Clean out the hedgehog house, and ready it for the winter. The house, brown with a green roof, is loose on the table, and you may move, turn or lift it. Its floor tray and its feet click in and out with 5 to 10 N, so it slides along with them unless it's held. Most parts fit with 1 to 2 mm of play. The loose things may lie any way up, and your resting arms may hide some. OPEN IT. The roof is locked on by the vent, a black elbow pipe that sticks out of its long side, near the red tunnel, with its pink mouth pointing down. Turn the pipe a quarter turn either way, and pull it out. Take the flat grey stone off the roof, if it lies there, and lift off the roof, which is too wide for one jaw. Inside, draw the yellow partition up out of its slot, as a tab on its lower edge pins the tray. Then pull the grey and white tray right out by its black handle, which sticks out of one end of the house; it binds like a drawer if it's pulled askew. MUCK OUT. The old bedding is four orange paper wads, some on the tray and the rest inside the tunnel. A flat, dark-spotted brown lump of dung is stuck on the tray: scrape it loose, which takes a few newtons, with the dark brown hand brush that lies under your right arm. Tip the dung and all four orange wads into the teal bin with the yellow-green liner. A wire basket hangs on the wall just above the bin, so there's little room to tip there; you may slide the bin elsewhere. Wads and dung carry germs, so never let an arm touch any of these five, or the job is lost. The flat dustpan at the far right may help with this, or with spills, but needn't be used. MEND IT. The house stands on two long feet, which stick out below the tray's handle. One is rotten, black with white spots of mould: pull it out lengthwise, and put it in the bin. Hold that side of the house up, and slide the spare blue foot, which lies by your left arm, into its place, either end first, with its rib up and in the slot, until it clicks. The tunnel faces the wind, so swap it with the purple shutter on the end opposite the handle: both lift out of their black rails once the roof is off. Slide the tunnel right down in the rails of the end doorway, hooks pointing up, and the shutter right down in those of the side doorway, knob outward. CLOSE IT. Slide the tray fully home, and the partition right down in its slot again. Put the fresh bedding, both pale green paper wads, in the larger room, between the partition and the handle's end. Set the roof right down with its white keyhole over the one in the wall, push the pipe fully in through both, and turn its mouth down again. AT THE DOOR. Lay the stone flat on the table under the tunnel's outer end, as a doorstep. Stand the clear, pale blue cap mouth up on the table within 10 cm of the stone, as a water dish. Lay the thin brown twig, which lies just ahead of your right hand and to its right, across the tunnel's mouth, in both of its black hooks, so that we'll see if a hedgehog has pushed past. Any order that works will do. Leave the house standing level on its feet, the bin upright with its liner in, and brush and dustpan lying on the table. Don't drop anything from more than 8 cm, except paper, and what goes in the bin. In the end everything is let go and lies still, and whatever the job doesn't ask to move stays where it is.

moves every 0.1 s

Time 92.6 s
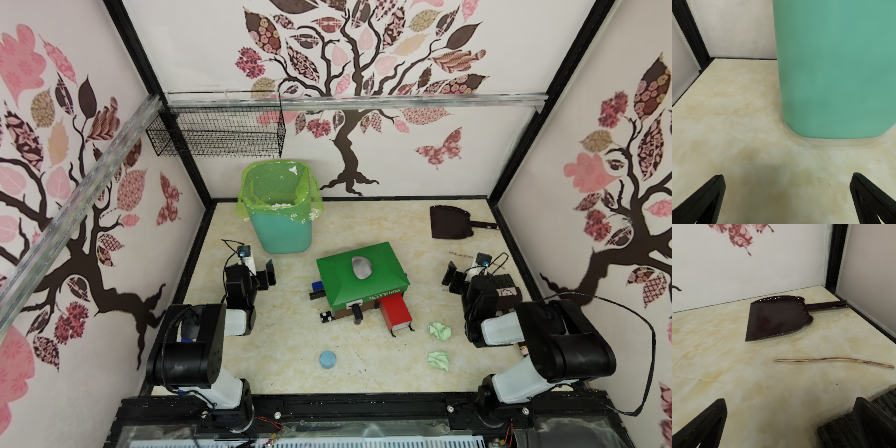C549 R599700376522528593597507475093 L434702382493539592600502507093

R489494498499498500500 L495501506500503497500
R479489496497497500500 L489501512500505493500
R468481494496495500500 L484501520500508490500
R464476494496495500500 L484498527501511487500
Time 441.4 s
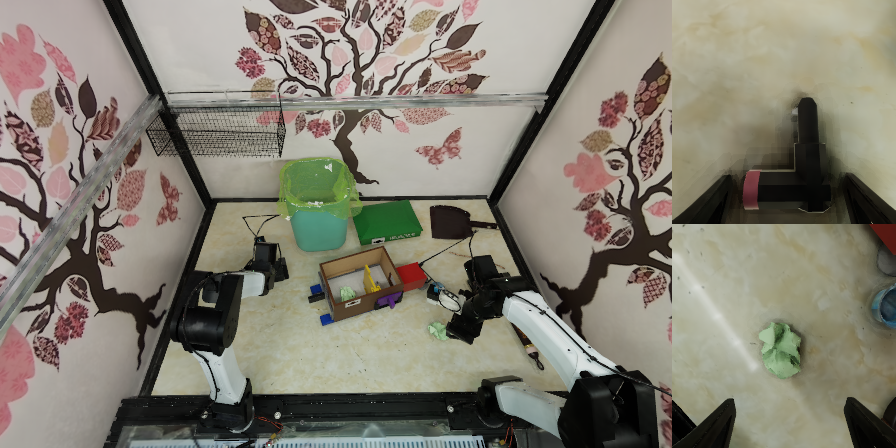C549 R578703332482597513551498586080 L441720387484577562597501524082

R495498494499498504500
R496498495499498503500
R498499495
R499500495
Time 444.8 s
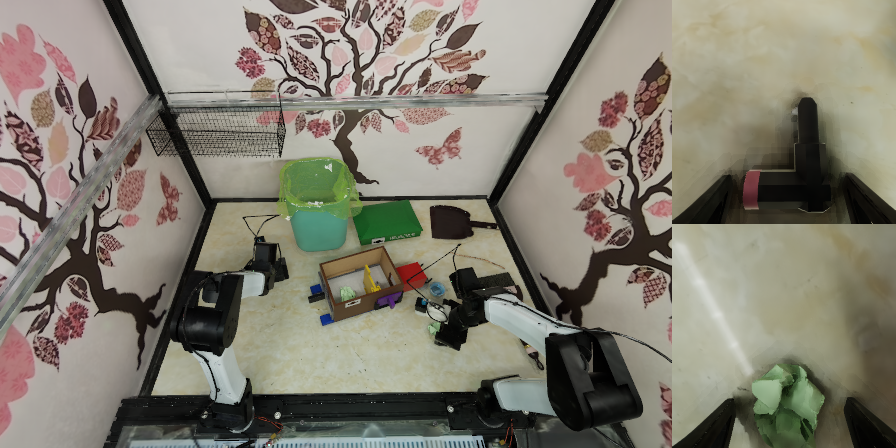C549 R574720333477597510541500591080 L441721387484577562597501524082

hold
hold
R501500499500500500460
R500500499500500500460
R500500499500500500460
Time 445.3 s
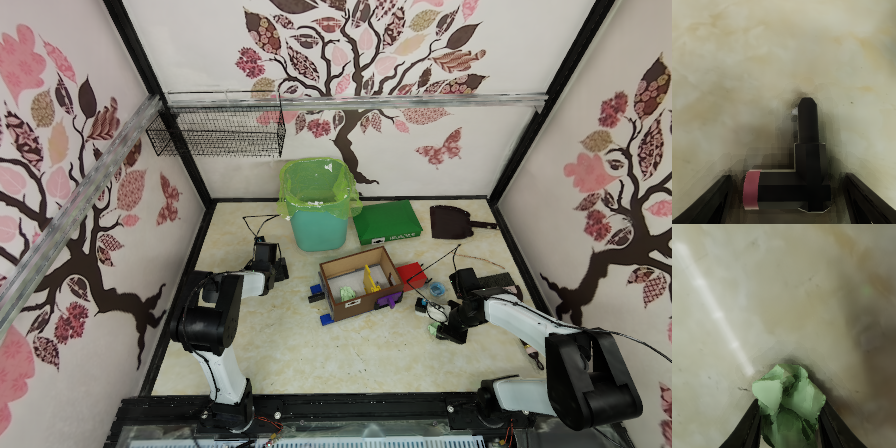C549 R574721333477597510541501591038 L441721387484577562597501524082

R500499500500500500460
R500499500500500500466
R500499500500500500467
R500499500500500500467
R500487501
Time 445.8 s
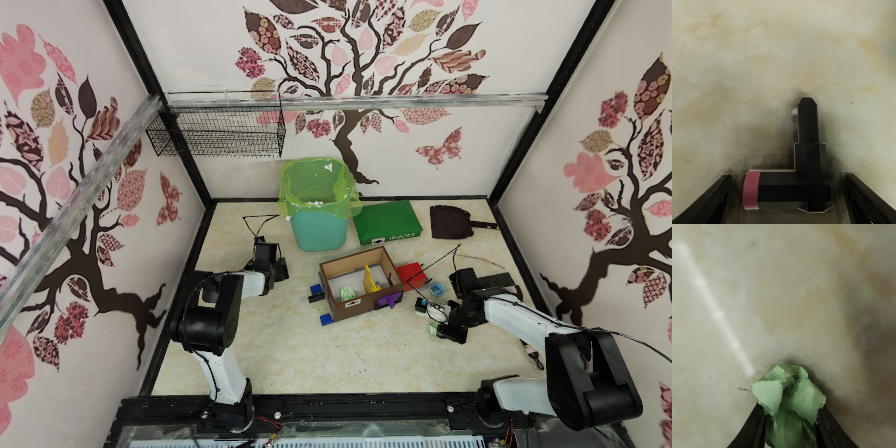C549 R574721333477597509541501591034 L441721387484577562597501524082

R500475501
R493456510501504501490
R487440520503508502490
R478436526503513503490
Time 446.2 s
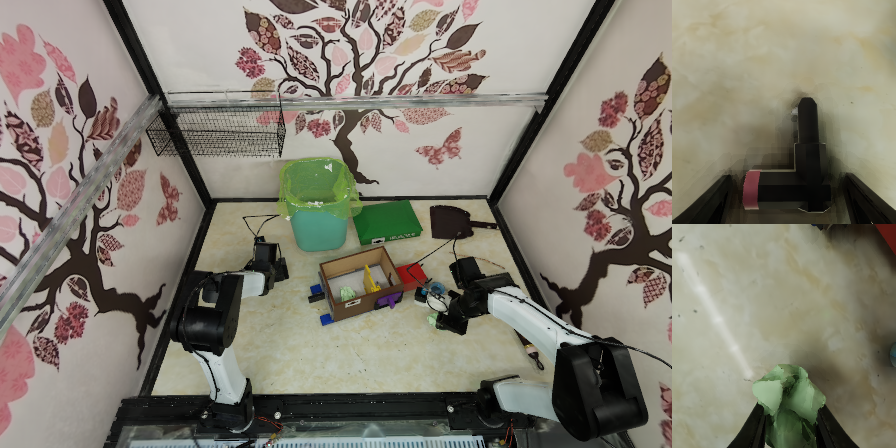C549 R571708338476596513544499590034 L441721387484577562597501524082

R474438524501517504490
R469444522499520505490
R466449523497523505490
R467460522496522504490
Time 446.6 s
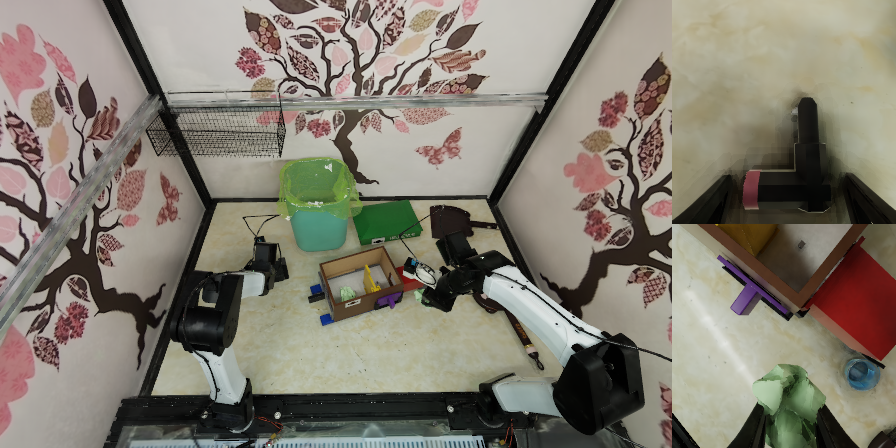C549 R558691346471594519556500583034 L441721387484577562597501524082

R469468520497521503490
R471474519498519503490
R482481514499515501490
R479483516500514501490
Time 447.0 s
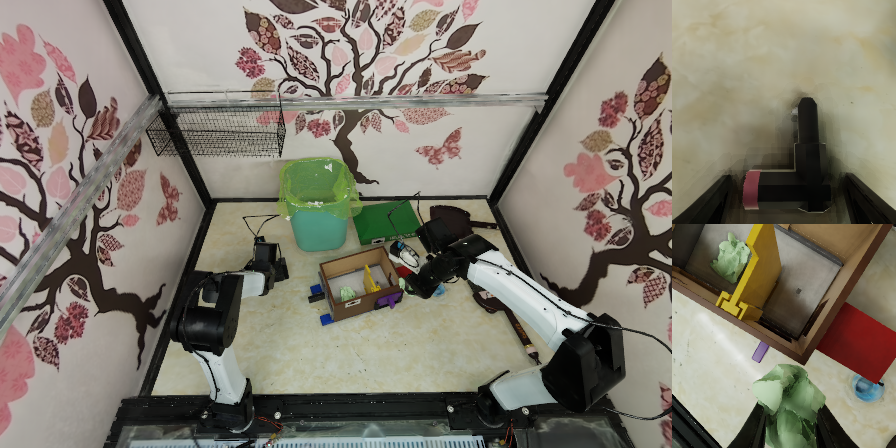C549 R548684350471594519567506574034 L441721387484577562597501524082

R474484518501514501490
R464482521502515501490
R474485519503512501490
R474486518504514500490
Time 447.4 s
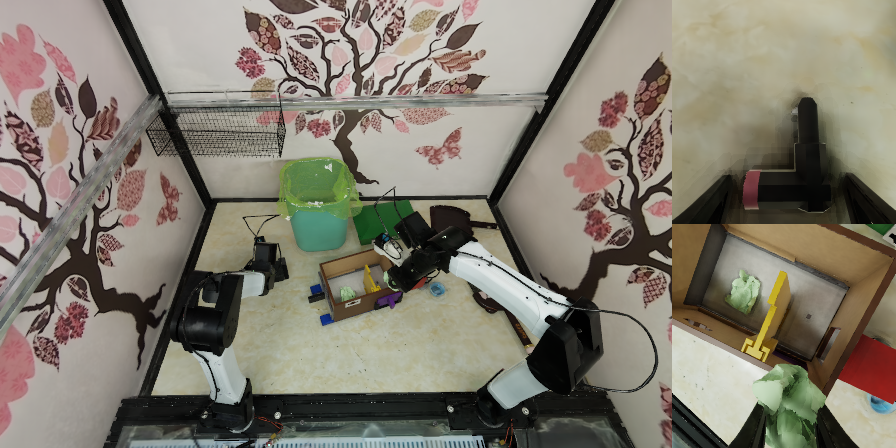C549 R538682353472594520573508568034 L441721387484577562597501524082

R472488518506515499490
R461487520507516499490
R471489518507513500490
R472489520507516500490
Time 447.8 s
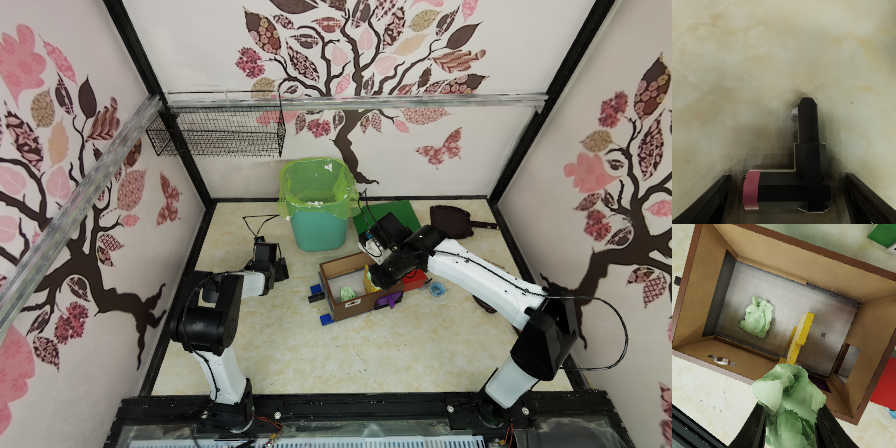C549 R527682354475594523579506561034 L441721387484577562597501524082

R470489522508518500490
R461488524510519501490
R470491518508515501490
R477495519507516500490
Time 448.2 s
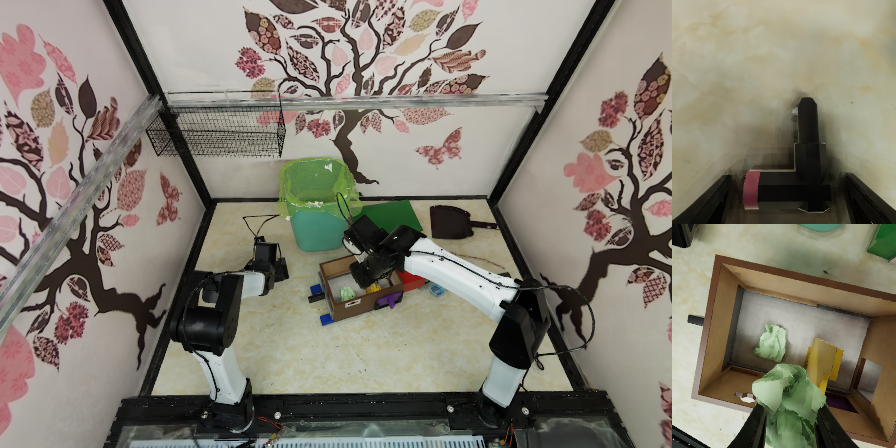C549 R516682356479594528586503551034 L441721387484577562597501524082

R481495522507516500490
R479495523506515500490
R481497518505512500490
R485497516505511499490
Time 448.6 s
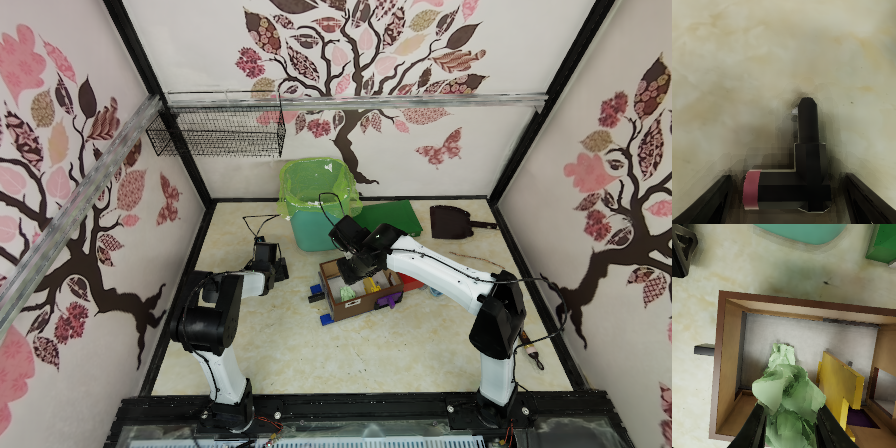C549 R509684360483593531591503541034 L441721387484577562597501524082

R492495514505509499490
R494494514505508499490
R496495514504507499490
R495496515504506499490
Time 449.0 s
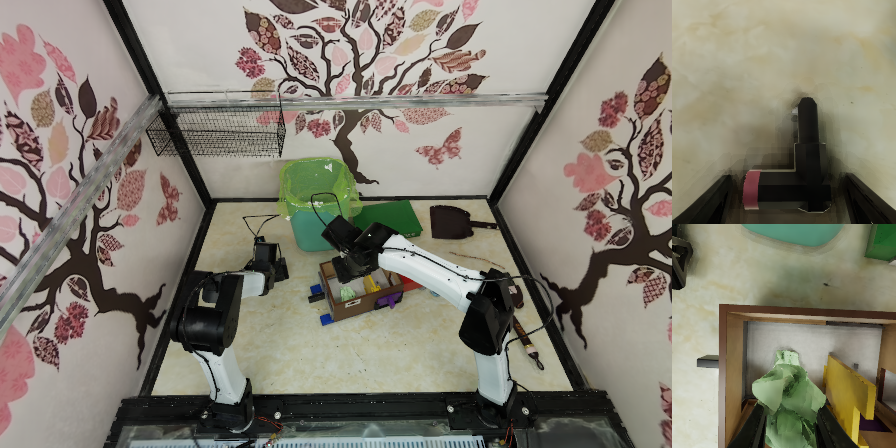C549 R506685362485594532593502536034 L441721387484577562597501524082

R495498515504506499490
R495499514504505499490
R496497514504505499490
R497495512505504499490
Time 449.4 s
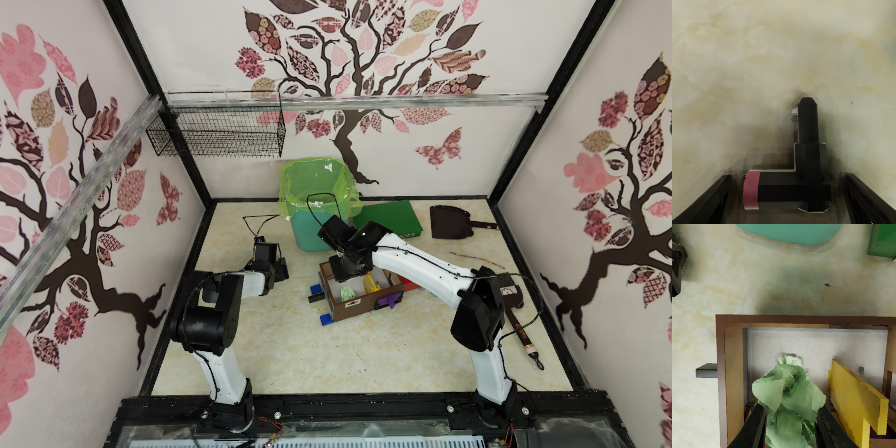C549 R505687363487594531594502533034 L441721387484577562597501524082

R499493511505503499490
R500492510505502499490
R500492510505502499490
R499492511505502499490
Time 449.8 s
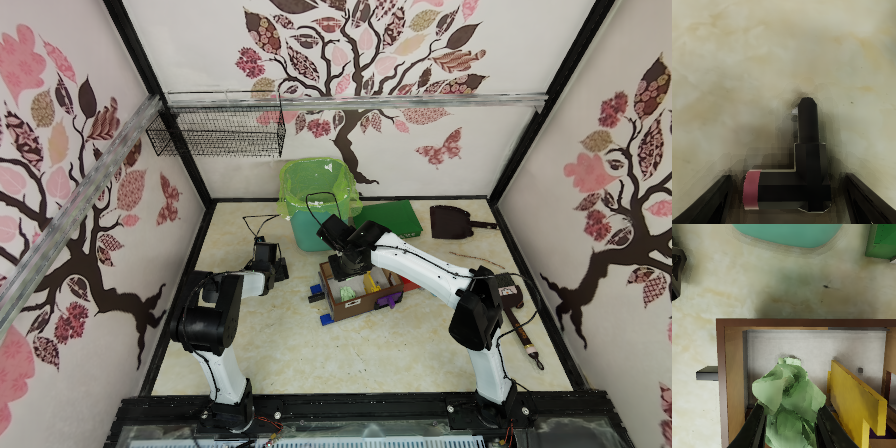C549 R505686364488594532595502532034 L441721387484577562597501524082

R500494509505502500490
R501497506503501499490
R501499503
hold
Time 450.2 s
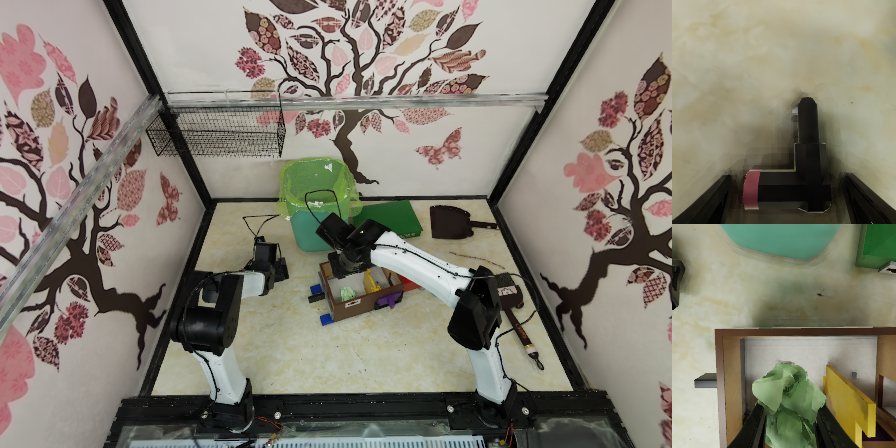C549 R505685365489593535595499531034 L441721387484577562597501524082

hold
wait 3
R498510500
R499521500
R499536500
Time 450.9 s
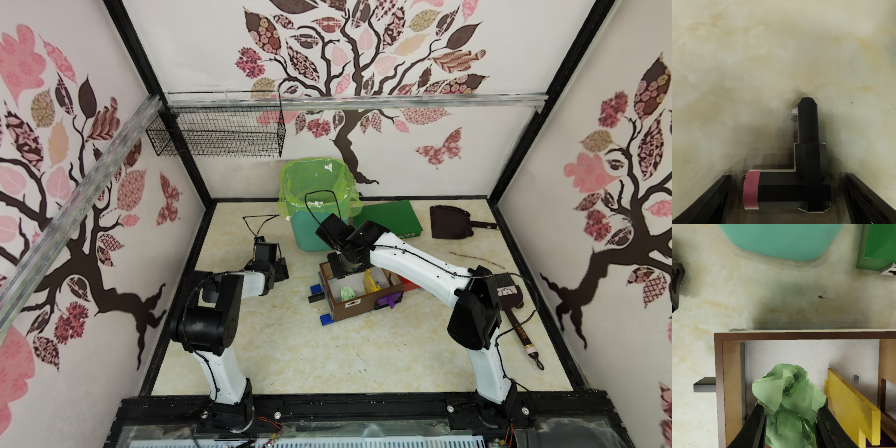C549 R505688366489593535595499531034 L441721387484577562597501524082

R500547499
R498539501
R495528503502500503490
R494515504502500504490
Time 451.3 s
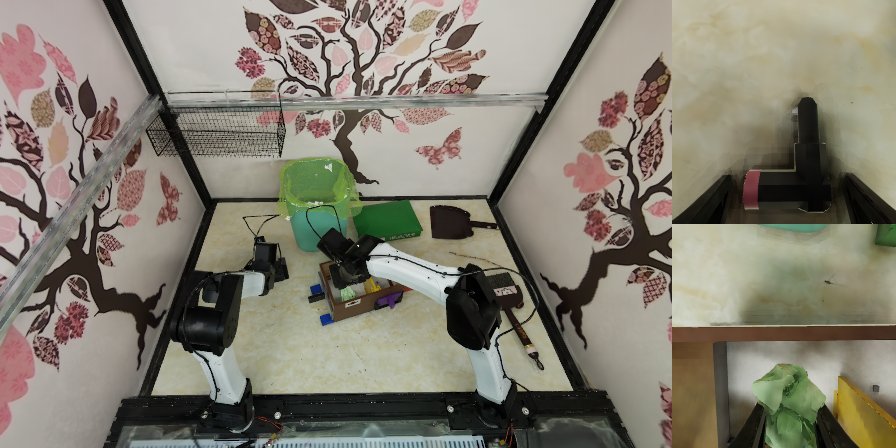C549 R505699365490593535595498531034 L441721387484577562597501524082

R496510502501500503490
R499507500500500502521
R501508498500500501521
R502508497499500500519
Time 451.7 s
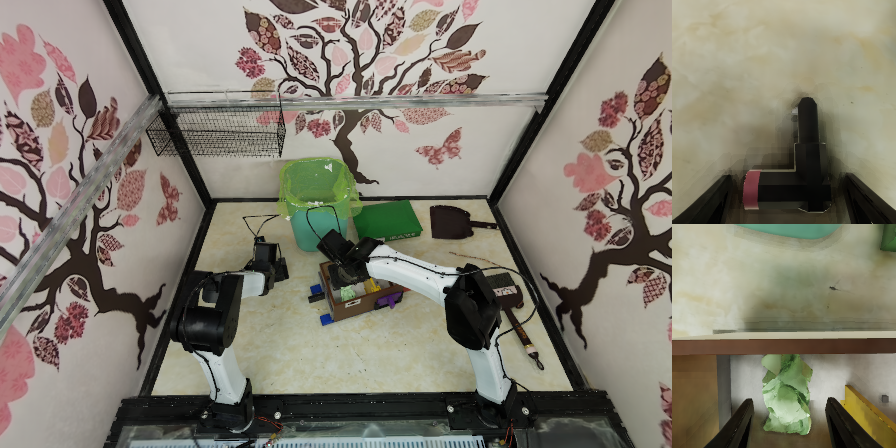C549 R505701366489593536595499531054 L441721387484577562597501524082

R502505497
hold
hold
R500487499
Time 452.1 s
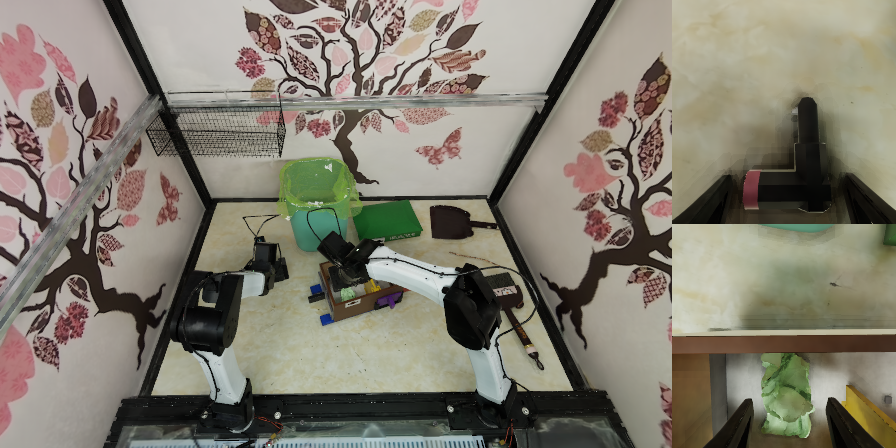C549 R505702366489593536595499531054 L441721387484577562597501524082

R501475499
R501454499
R501435500
R517437510501503501520
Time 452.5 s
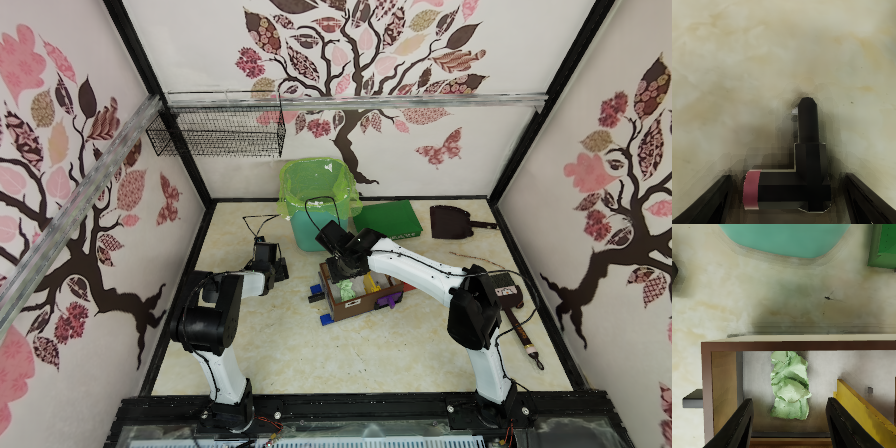C549 R503689368486591538595502531058 L441721387484577562597501524082

R535450518500506499520
R548476523498508496512
R550483527498508497500
R542486526500505499500
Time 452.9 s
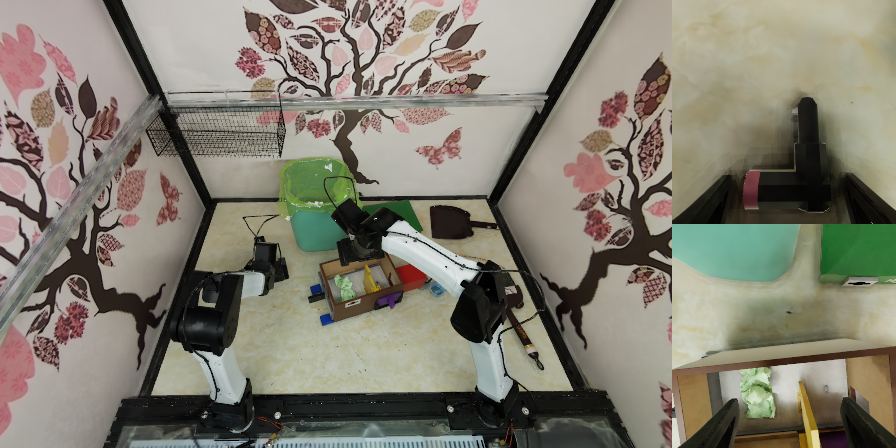C549 R516683376492592538598500520074 L441721387484577562597501524082

R533489526502503500500
R528493528502501501500
R526497530503501502500
R522504533502500502500
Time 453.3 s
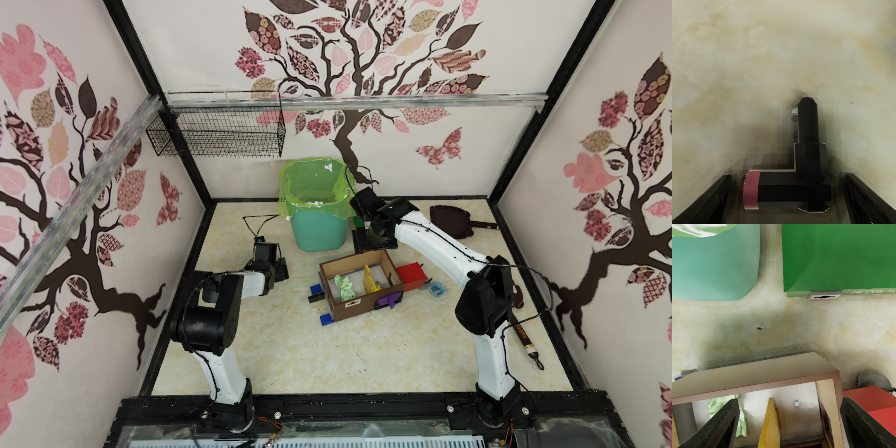C549 R526683385494592539599500514074 L441721387484577562597501524082

R519512535
R515520535
R511527535500496500500
R509528536500496500500
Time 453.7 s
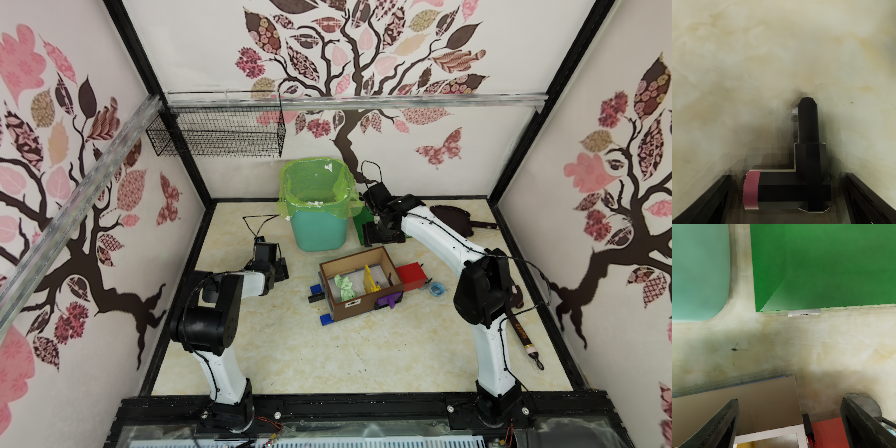C549 R533691395495593538599500513074 L441721387484577562597501524082

R507524536501495501500
R502512528502496501500
R500510524502496501500
R499508521502496501500
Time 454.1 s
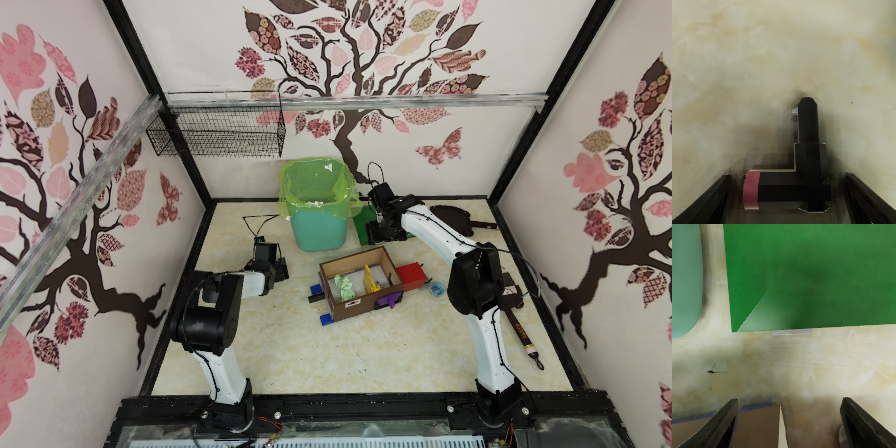C549 R536698402496593536599499514074 L441721387484577562597501524082

R499511520502496501500
R500513518501496501500
R502511516501497501500
R501506515501498501500
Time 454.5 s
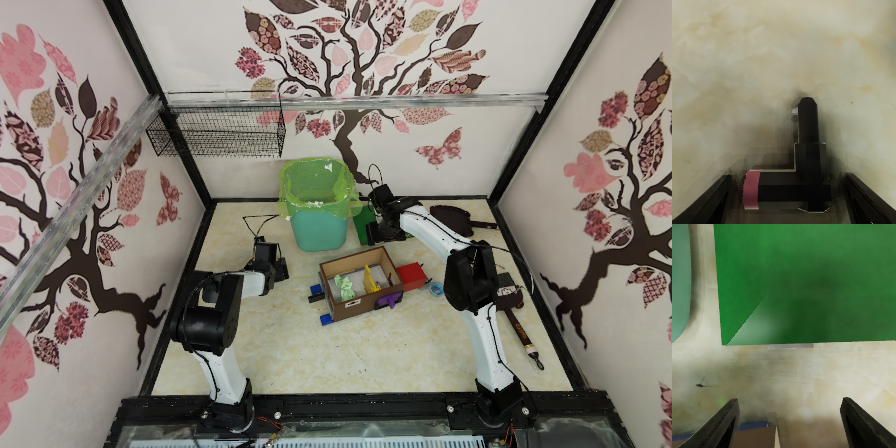C549 R537704405495593535599499515074 L441721387484577562597501524082

R498503513502498501500
R497502512502498501500
R498504510502498501500
R498506510501498501500
